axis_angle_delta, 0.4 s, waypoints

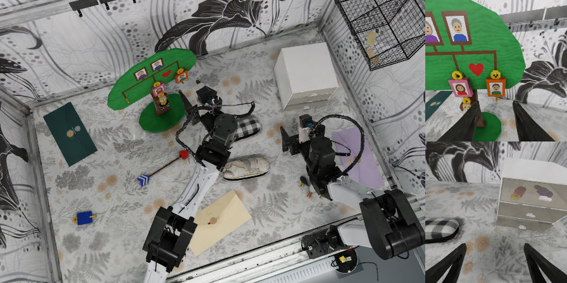R 372 -303 80, 90 -6 -43, -4 -100 6, 92. L 527 3 245, 97 26 0, 26 -96 -3, 53. Camera 116 69 1112, 27 -9 -96, -31 -95 0

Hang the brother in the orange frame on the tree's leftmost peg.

right rotation: 0.17 -0.94 -0.31 0.1
left position: 4.0 1.1 0.0; rotation: -0.95 -0.32 0.08 0.4; gripper: 5.4
